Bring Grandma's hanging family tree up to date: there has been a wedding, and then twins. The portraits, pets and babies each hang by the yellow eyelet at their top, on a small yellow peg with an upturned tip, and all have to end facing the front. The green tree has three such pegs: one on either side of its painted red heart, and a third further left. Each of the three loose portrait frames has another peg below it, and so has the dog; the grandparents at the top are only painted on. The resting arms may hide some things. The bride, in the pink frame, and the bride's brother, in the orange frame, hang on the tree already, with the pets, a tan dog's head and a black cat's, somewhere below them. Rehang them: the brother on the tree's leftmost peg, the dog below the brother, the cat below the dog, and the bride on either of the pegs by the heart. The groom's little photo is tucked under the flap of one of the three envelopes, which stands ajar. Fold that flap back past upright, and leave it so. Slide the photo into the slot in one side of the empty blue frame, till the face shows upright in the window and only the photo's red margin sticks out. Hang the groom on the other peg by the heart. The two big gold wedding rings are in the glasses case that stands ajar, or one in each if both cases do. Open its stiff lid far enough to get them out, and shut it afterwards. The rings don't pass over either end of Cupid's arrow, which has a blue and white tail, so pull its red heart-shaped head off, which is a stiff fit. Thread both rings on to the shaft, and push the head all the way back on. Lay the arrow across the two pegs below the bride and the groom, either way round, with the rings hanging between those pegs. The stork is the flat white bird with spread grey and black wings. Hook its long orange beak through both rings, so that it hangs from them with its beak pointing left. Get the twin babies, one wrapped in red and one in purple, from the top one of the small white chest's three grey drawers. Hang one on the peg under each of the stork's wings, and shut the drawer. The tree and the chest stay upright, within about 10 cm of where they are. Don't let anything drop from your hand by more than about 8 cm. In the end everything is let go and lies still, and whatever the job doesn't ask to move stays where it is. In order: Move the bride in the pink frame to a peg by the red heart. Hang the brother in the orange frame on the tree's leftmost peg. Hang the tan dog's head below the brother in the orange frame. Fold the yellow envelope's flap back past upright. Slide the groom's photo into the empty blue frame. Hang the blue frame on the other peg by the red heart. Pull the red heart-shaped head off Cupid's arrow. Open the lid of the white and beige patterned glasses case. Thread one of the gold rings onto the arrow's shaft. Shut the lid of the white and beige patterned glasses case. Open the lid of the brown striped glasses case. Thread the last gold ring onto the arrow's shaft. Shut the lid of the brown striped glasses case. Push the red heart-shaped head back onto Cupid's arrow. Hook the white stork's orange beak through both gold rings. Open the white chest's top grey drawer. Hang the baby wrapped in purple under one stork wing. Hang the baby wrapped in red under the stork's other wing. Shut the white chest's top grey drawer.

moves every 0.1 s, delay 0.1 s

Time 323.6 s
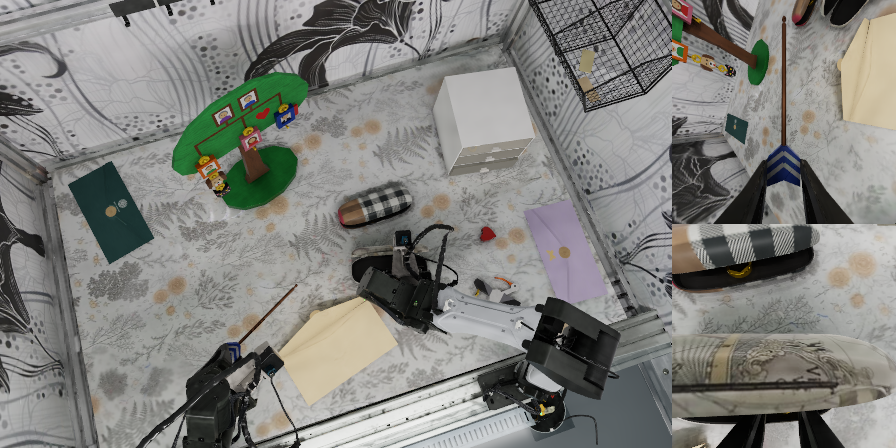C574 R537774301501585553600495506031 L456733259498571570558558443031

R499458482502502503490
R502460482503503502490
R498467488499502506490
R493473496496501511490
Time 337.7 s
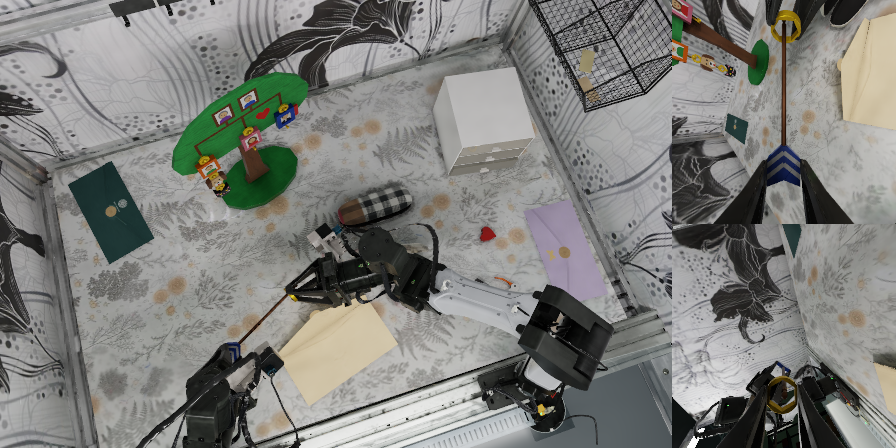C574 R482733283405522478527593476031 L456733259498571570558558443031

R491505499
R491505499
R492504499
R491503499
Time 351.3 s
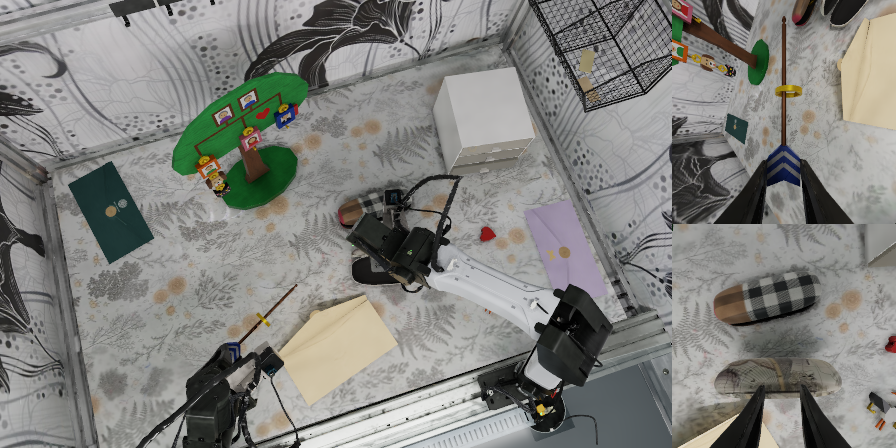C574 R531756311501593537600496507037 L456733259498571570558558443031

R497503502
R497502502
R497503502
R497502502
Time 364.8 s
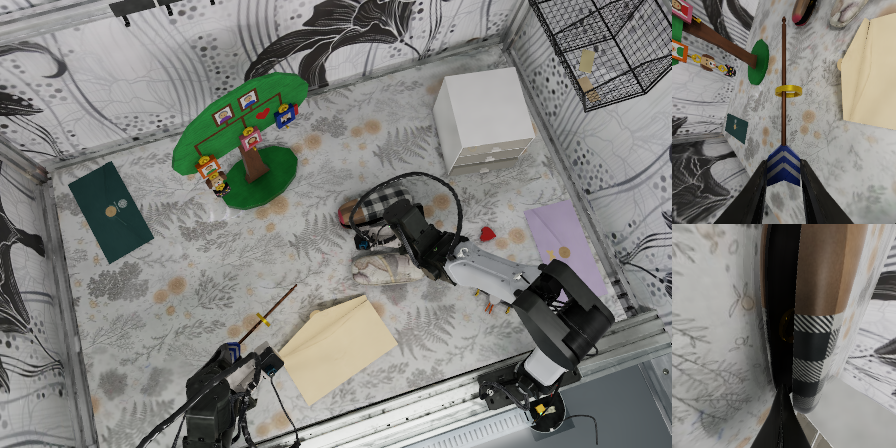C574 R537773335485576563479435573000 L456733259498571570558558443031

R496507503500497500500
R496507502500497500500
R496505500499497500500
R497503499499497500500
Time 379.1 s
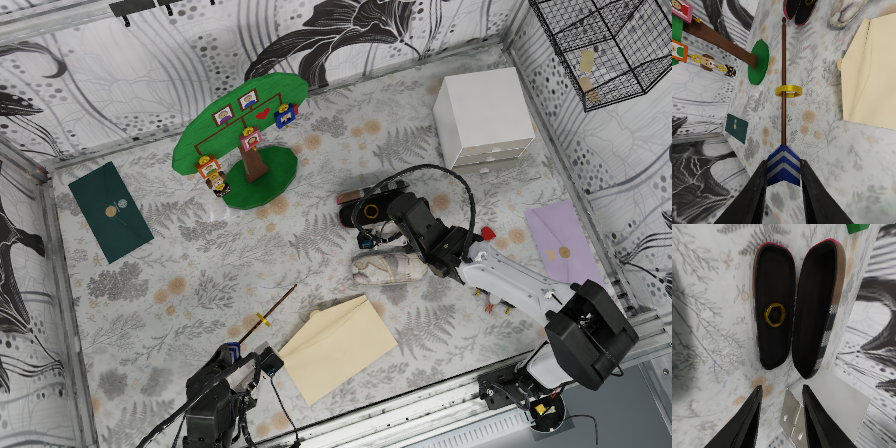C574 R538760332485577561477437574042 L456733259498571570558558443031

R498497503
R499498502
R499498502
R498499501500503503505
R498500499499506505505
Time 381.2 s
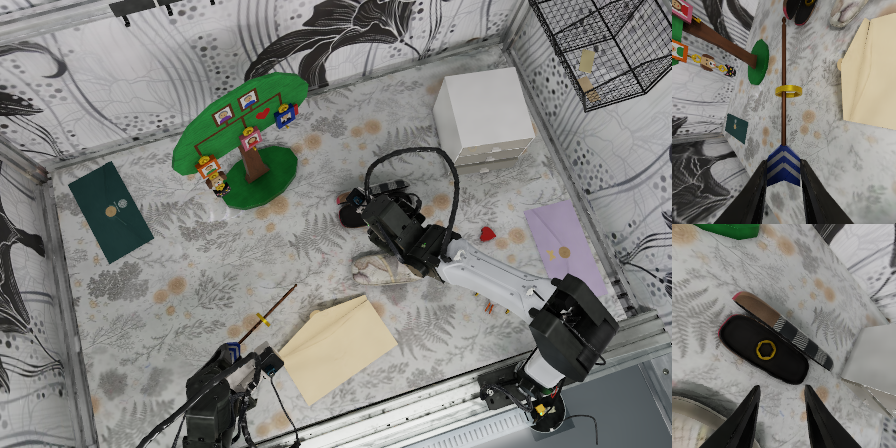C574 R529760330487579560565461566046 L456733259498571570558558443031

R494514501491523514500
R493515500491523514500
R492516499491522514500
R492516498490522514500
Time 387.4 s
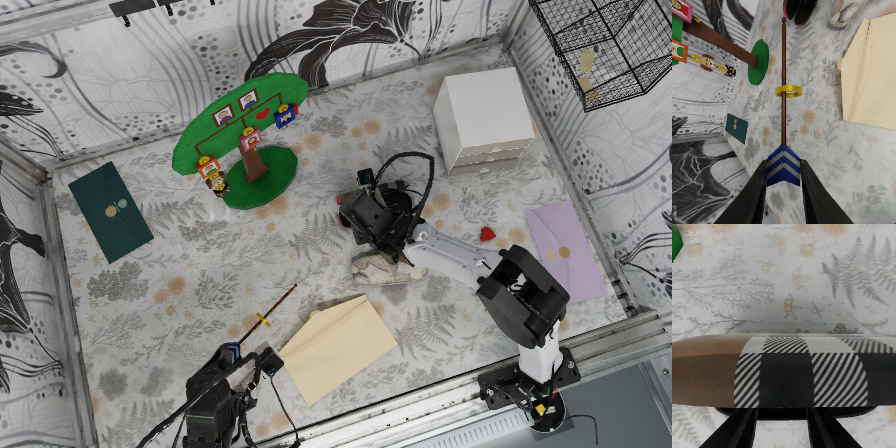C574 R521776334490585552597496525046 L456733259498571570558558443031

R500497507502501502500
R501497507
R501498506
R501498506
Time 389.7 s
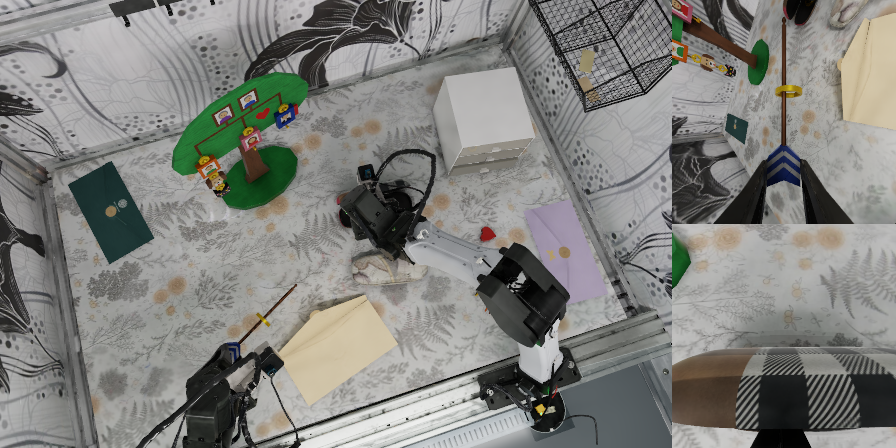C574 R520775337488583554597499524000 L456733259498571570558558443031

R504508497
R504508497
R504500496
R504490495
R505480490
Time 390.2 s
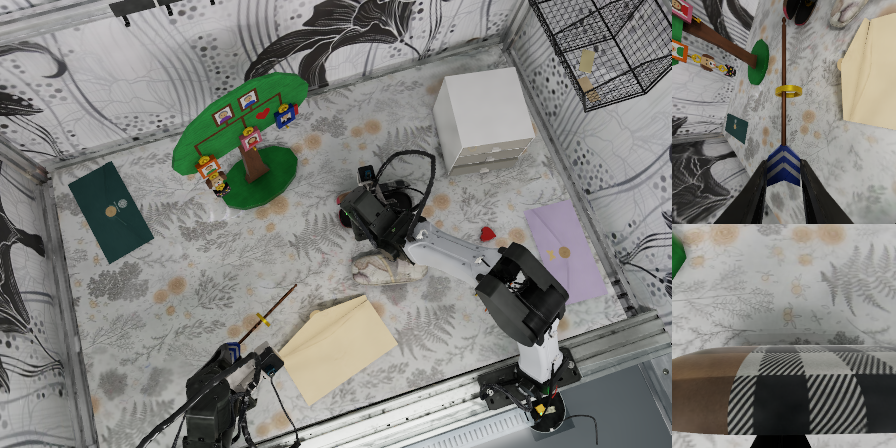C574 R521776336488583554597498524000 L456733259498571570558558443031

R506471484
R506462478
R506457477
R506457474
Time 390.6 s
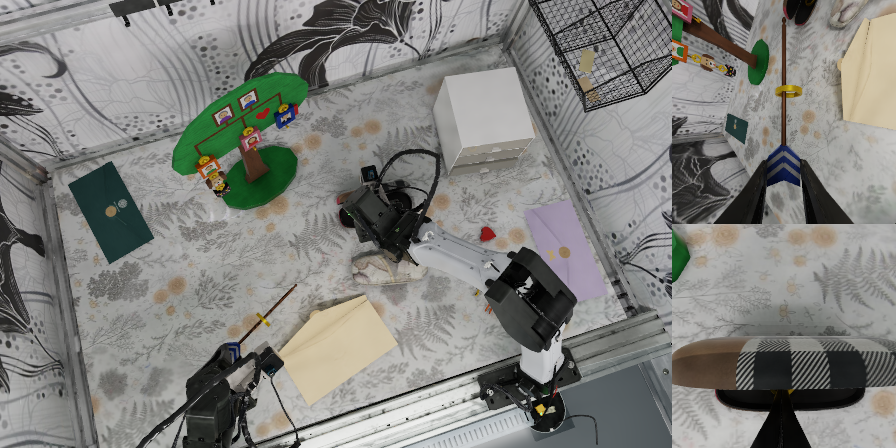C574 R522773334489584553597497524000 L456733259498571570558558443031

R508462473
R505470475495502504500
R500476477491502509500
R493479478486501515500
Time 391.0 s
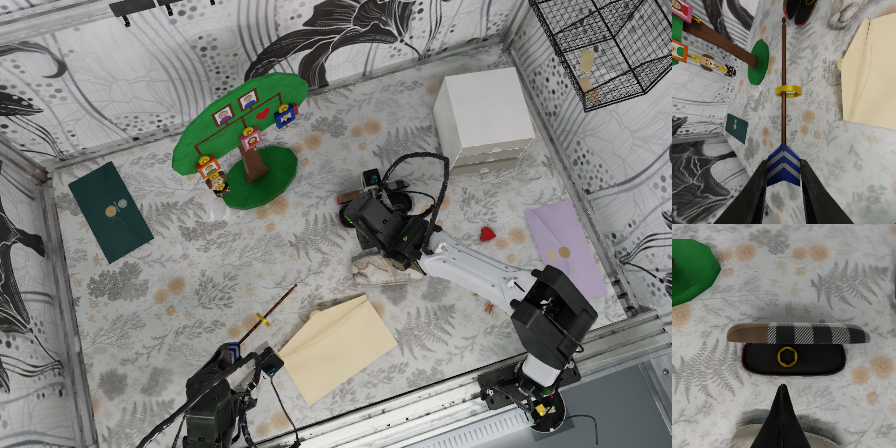C574 R522762328487584552597500525000 L456733259498571570558558443031

R487477476483500520500
R483473476482499523500
R481469478482500525500
R479467477481500526500
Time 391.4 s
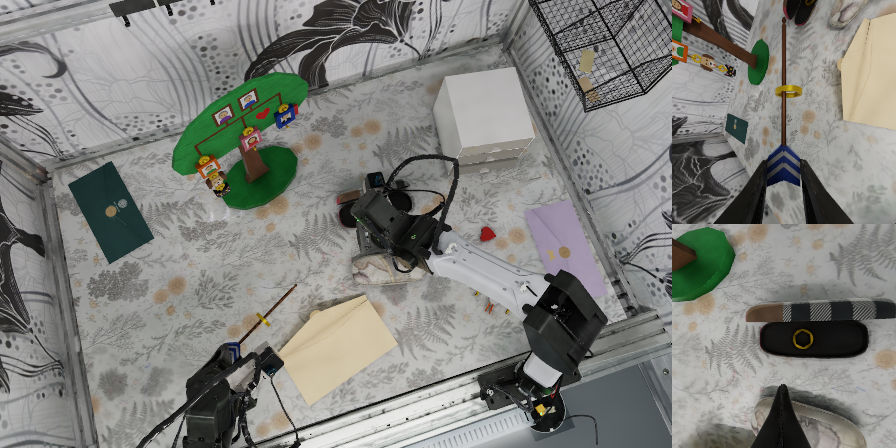C574 R520760321474589538595518524000 L456733259498571570558558443031

R477467476481499527500
R477466476481499527500
R477465477481499527500
R477465477481499527500
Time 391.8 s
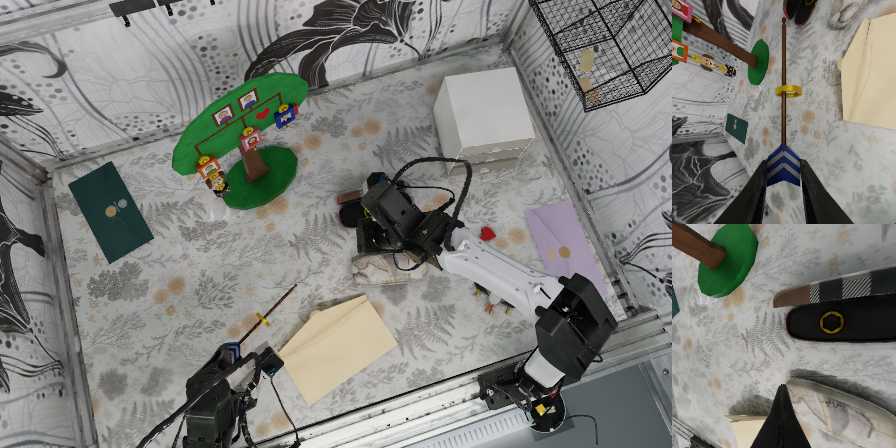C574 R515755316455587522589542518000 L456733259498571570558558443031

R478466476481499527500
R479468475481498527500
R479468475481498527500
R478466476481498527500
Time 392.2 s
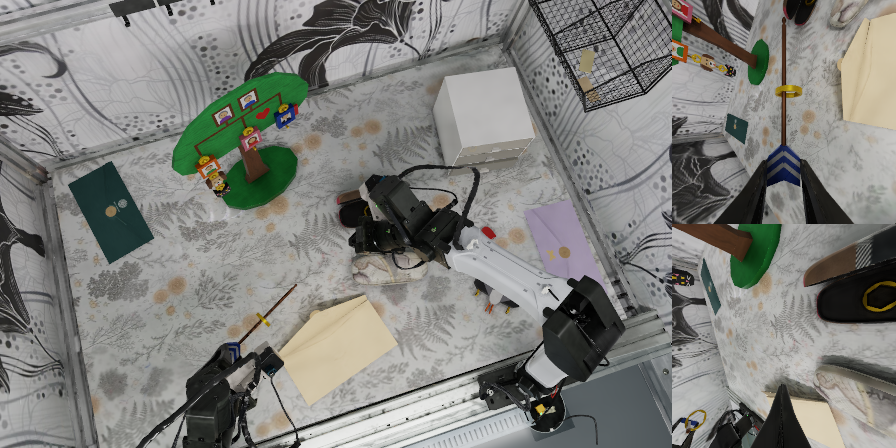C574 R509750311437577507577563507000 L456733259498571570558558443031

R478464476481498528500
R478462477481498528500
R479461477482498528500
R479459479482498529500
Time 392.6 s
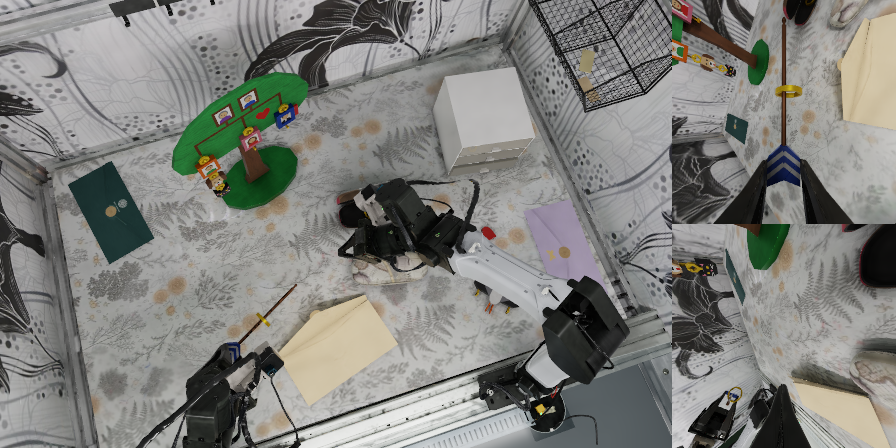C574 R504747305422562493562578493000 L456733259498571570558558443031

R479458479482497529500
R478458478485497527500
R479458479488497524500
R481462481491497521500
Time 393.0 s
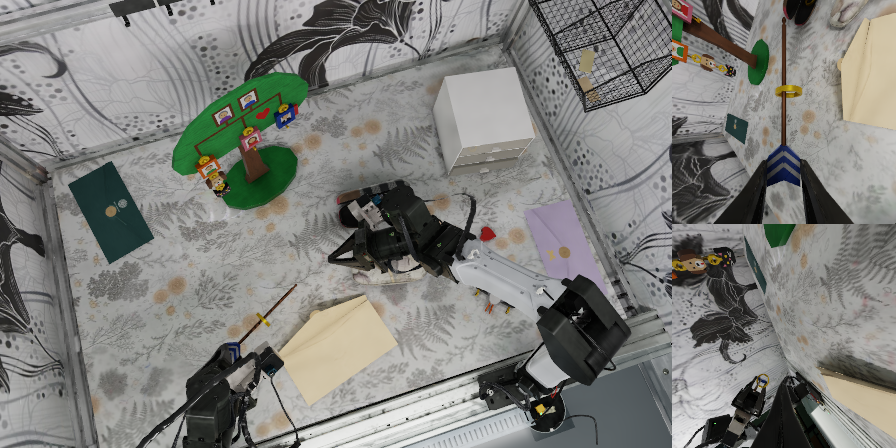C574 R499742301410542486544587476000 L456733259498571570558558443031

R486467484494497516500
R488473486497497512500
R490480487499497508500
R490484485499497506500
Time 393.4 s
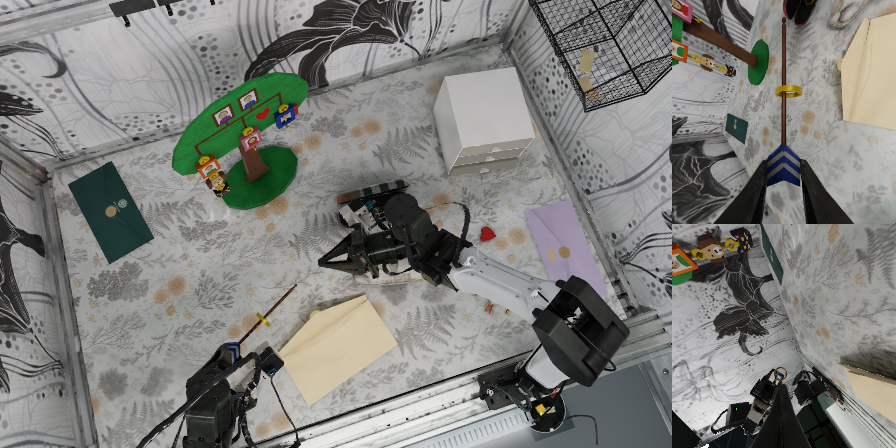C574 R495737298406530484534590471000 L456733259498571570558558443031

R491489485499497504500
R491491486499498503500
R492492488
R493494490
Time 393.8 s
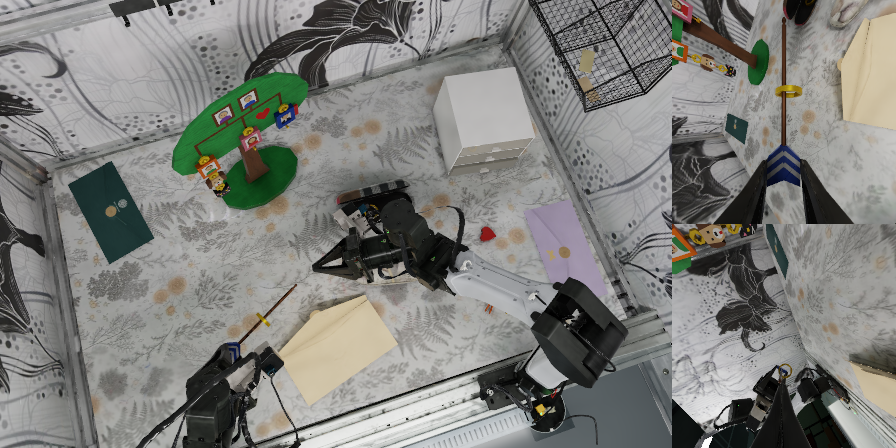C574 R492735295405527482531590471000 L456733259498571570558558443031

R495494493
R497495495
R498495496
R498495496
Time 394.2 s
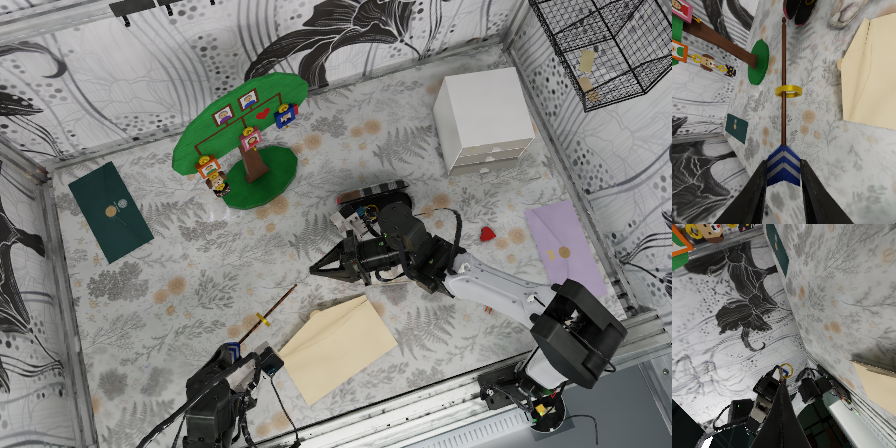C574 R491734294405526482531590470000 L456733259498571570558558443031

R498495495
R498495495
R498495495
R498495495
R498495495
R498496496
R499496497
R500497498
R500497499
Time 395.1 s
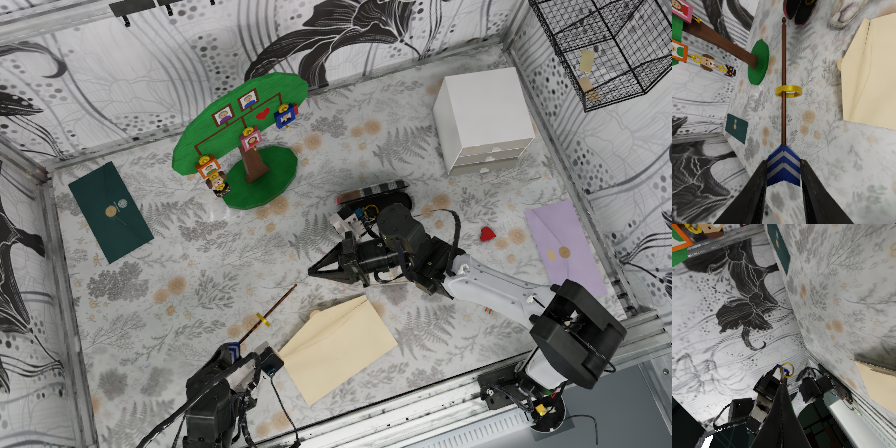C574 R491734293405526481530591470000 L456733259498571570558558443031

R500497499
R500497499
R500498499
R500497499
R500498499
R501498499
R501498499
R501498499
R500497499
R500497500
R500497500
R500497500
R503500503503500498540
R506502505506500495540
R511506511510501490532
R514507516515501486507
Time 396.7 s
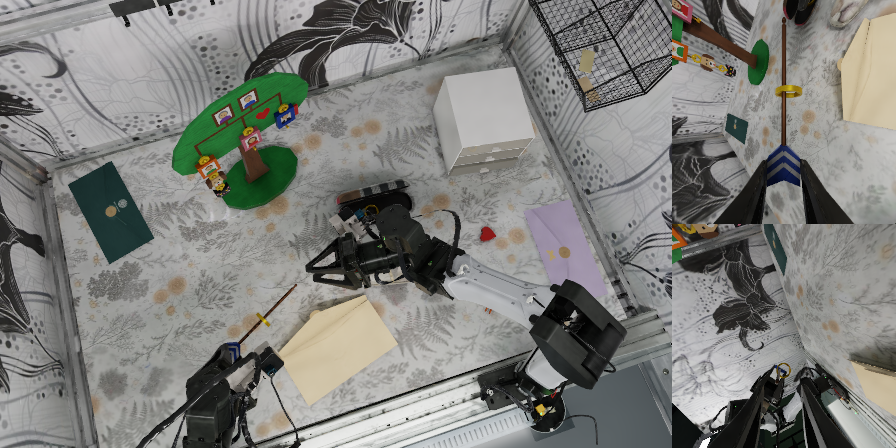C574 R491735293406527481532590471039 L456733259498571570558558443031

R517505520518501483500
R521507523520501481500
R524512523520501479500
R526516521520501477500
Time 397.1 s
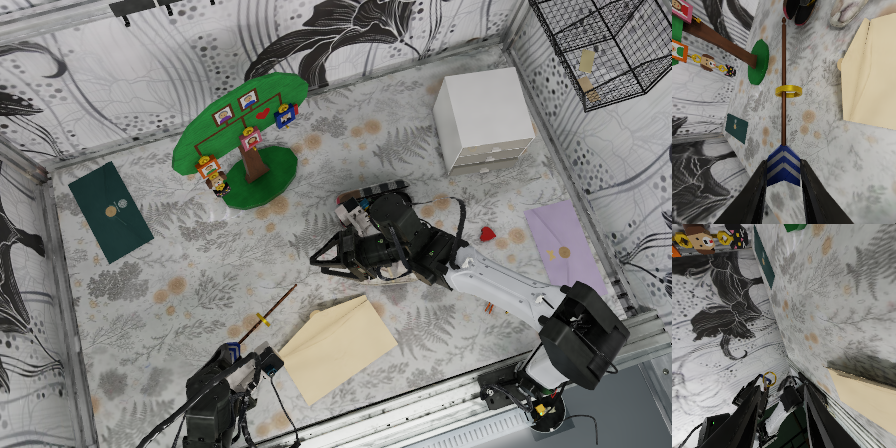C574 R494739298412545488546587484045 L456733259498571570558558443031

R527517521520501476500
R527516522520501476500
R527516523519501476500
R528517524519501476500
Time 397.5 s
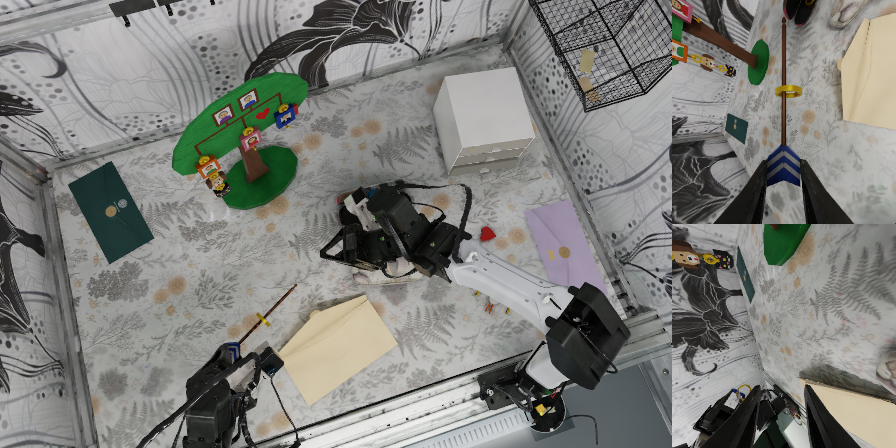C574 R500743303423563498563577499045 L456733259498571570558558443031

R528518525519502476500
R528520525518502475500
R528522525518502475500
R527521525518501474500
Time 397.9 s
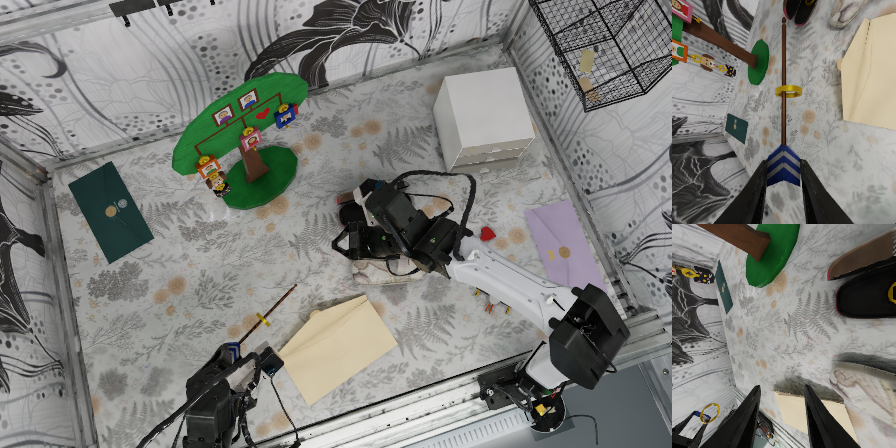C574 R506747309437576513577562511045 L456733259498571570558558443031

R527520525518501474500
R526518525518501474500
R525517524519501475500
R525517523518501475500
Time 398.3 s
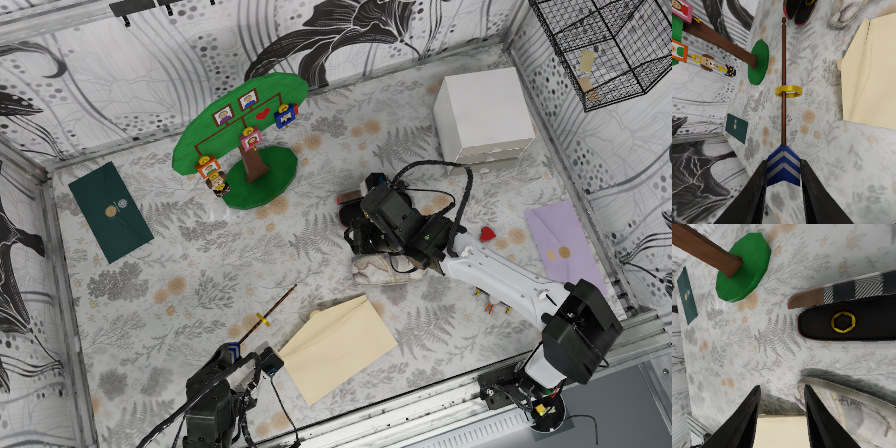C574 R513753316455585528589542518045 L456733259498571570558558443031

R525516524519501475500
R526517524518502474500
R523518523516501477500
R520517521514501480500
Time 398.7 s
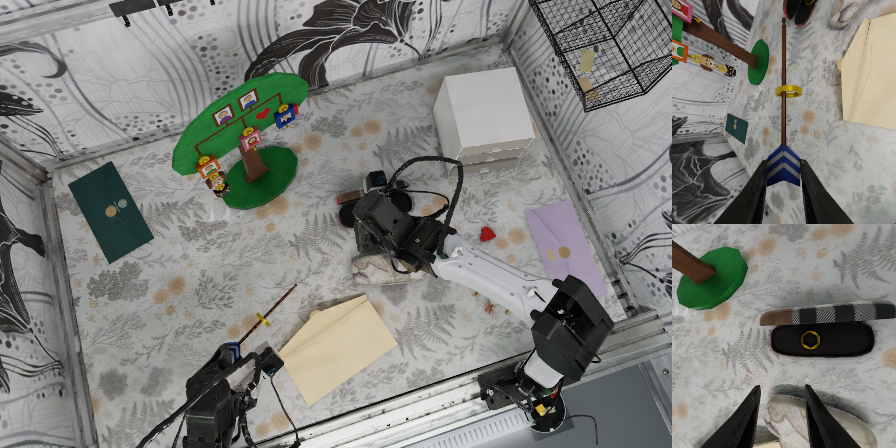C574 R519757322473586543596519523045 L456733259498571570558558443031

R517515518511501484500
R513512513508501487500
R509512509505500491500
R507512508503500493500
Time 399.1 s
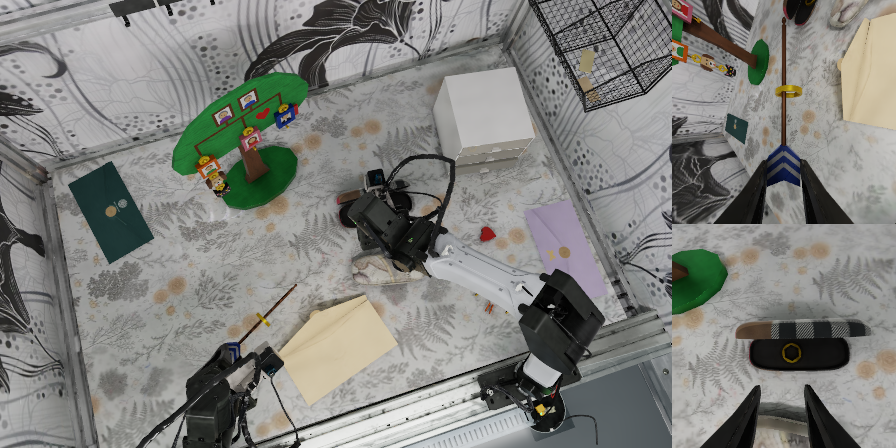C574 R522760327483584552597505523045 L456733259498571570558558443031

R505514507501500494500
R505515507500500494500
R506515507500500495500
R505513507501500495500
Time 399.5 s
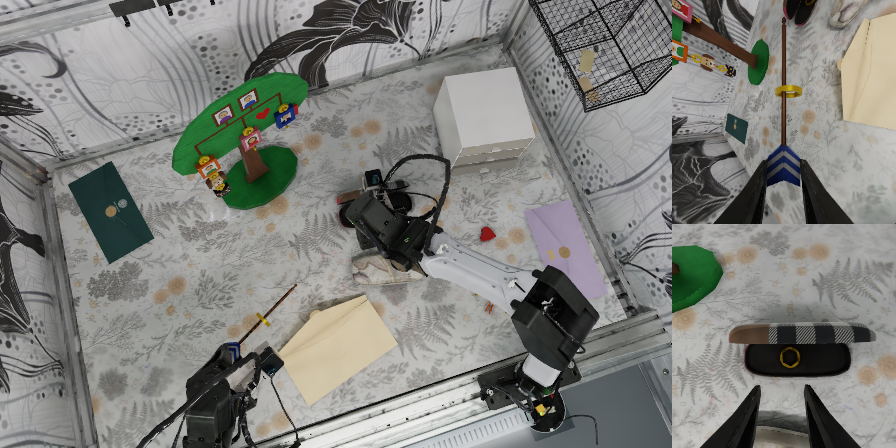C574 R522763328485583553597503524045 L456733259498571570558558443031

R505509505501500496500
R506509504500500496500
R507508503500501495500
R508508502499501495500
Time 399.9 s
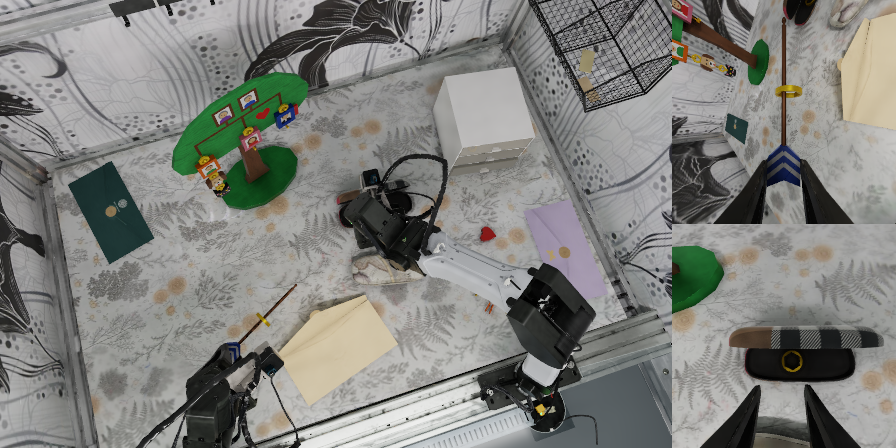C574 R521764329484583554597503525045 L456733259498571570558558443031

R508508502499501495500
R508507502499501495500
R508507502499501495500
R508507502499501495500
R508507502499501495500
R508507502499501495500
R507506501499500496500
R506503501
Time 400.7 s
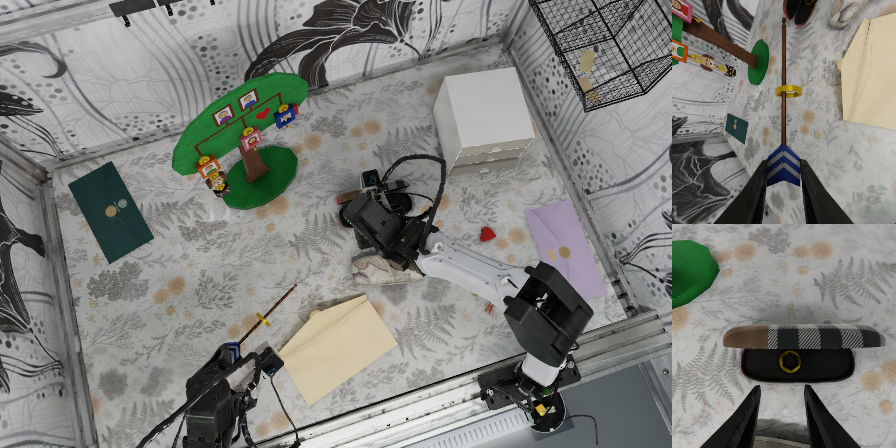C574 R521765329486583554597501524045 L456733259498571570558558443031

R504500502
R503500501
R503500501
R502500501
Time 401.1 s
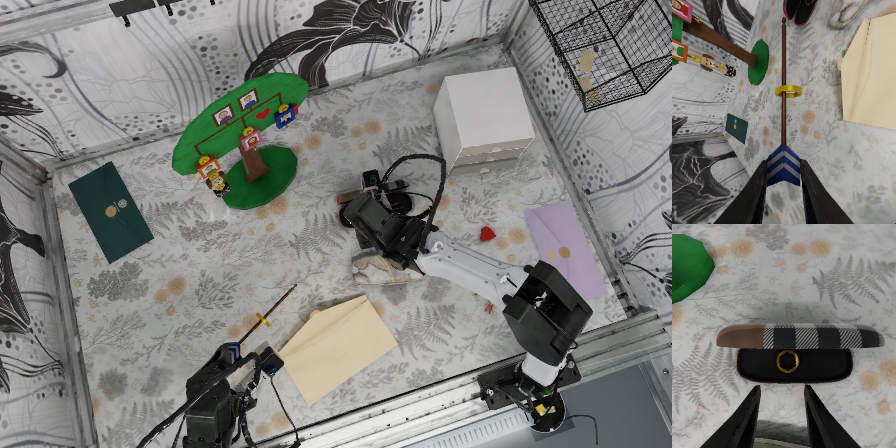C574 R522766329487584553597499525045 L456733259498571570558558443031

R502500501
R502500501
R502500501
R502500501
R502500501
R502499500
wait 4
R500507505
R500513510
R499513510
R497514510
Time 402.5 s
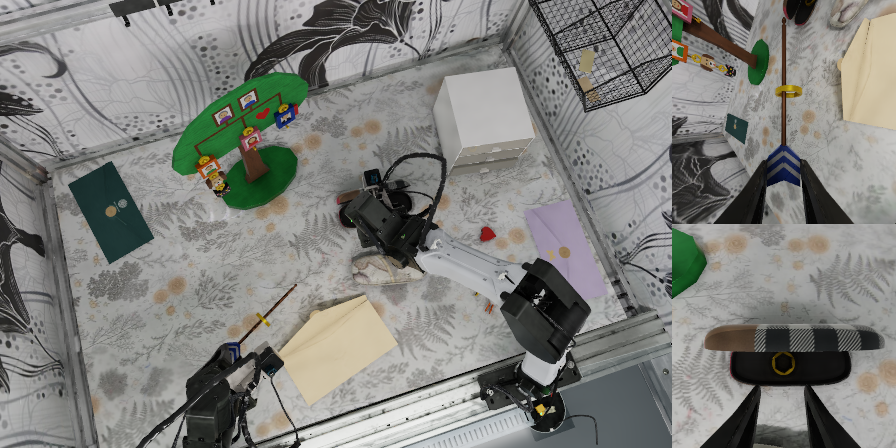C574 R524768331489584553597498524045 L456733259498571570558558443031

R494510510
R493509510502499503500
R493508509
R493506507
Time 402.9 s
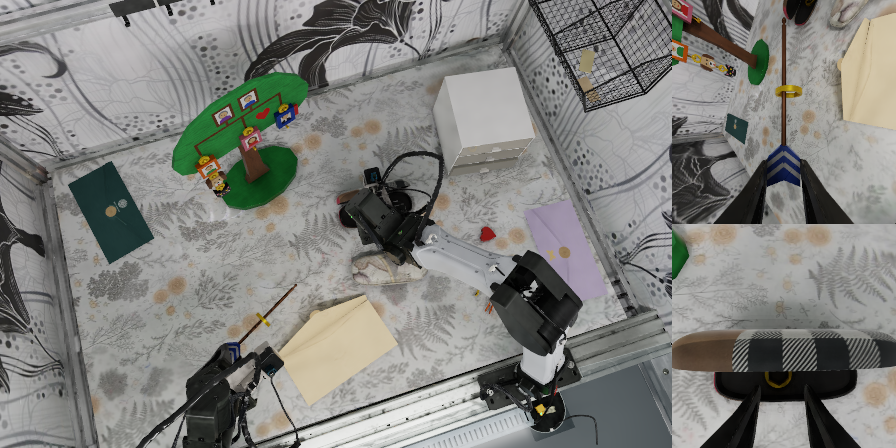C574 R524772333490584553597497524045 L456733259498571570558558443031

R493505507
R493506507
R493507508
R492505507
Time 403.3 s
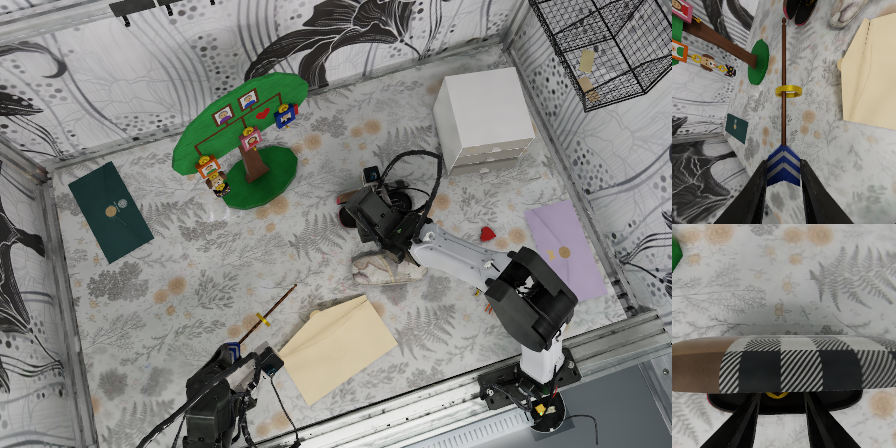C574 R524774335490584553597497523045 L456733259498571570558558443031

R491501505500499503500
R491497504501499503500
R491496504501499503500
R493497503500499503500
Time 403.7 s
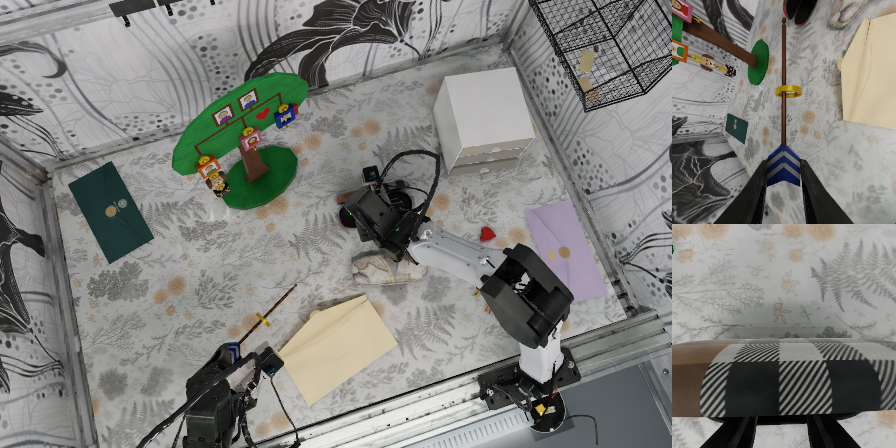C574 R524776336491584553597496523045 L456733259498571570558558443031

R493497503500499503500
R493498502500499503500
R493498502500499503500
R493498502500499503500
R493498502500499503500
R493498501500499503500
R493498501
R495499501
R495499501
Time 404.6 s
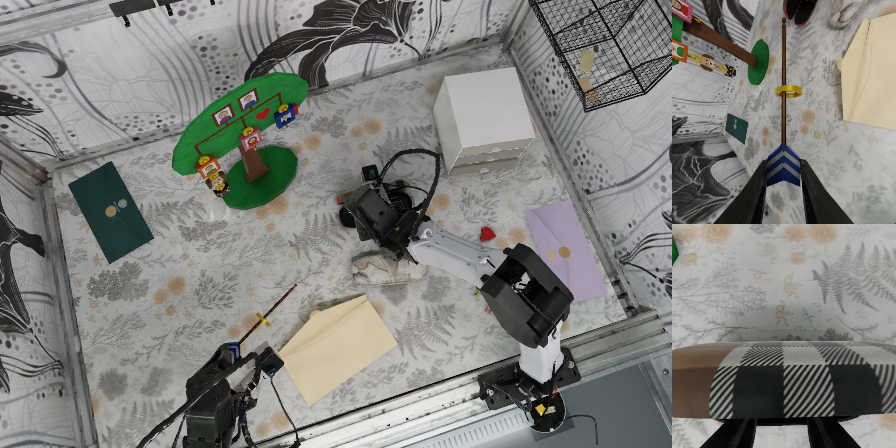C574 R523775336490584553597497524045 L456733259498571570558558443031

R495499501
R496499501
R496499501
R496499501
R496499501
R496499501
R497499501
R497499501
R498499501
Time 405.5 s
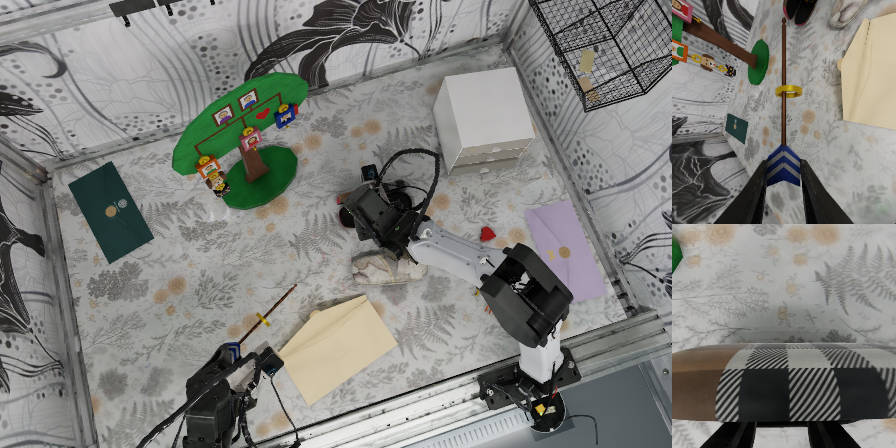C574 R522775336488584553597498524045 L456733259498571570558558443031

hold
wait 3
R500502500
R500504499
R500506500
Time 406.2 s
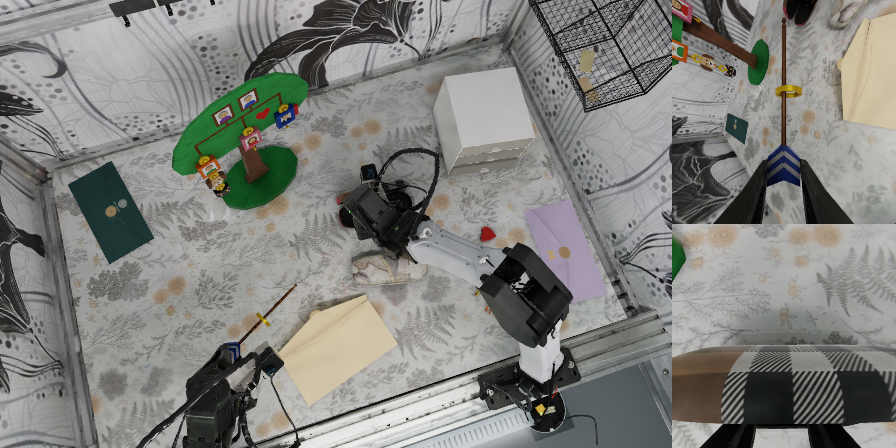C574 R522775336488584553597499524045 L456733259498571570558558443031

R501508499
R501507499
R502505498
R503504497
